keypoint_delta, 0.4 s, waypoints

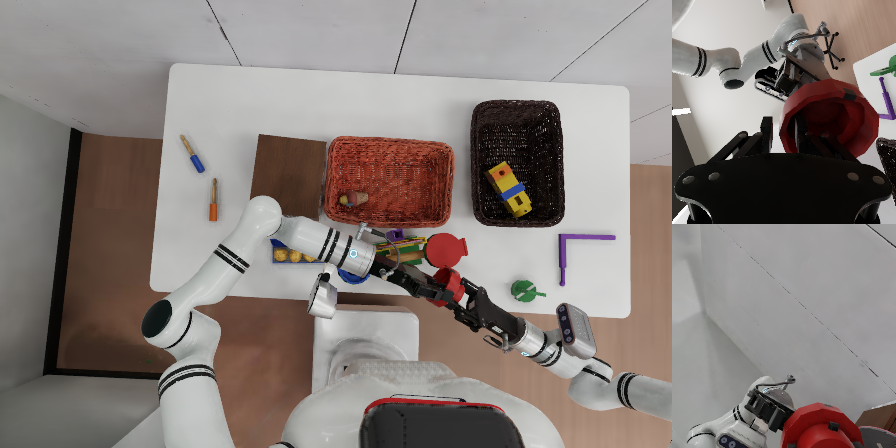R 209 692 -72, -84 -18 51, 27 68 68, 48. L 177 653 -64, 92 11 -37, 1 95 32, 19. Camera 955, -1 100 8, 100 1 0

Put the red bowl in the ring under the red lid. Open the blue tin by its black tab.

R501500500511532532488471471 L501500499500481495500517507
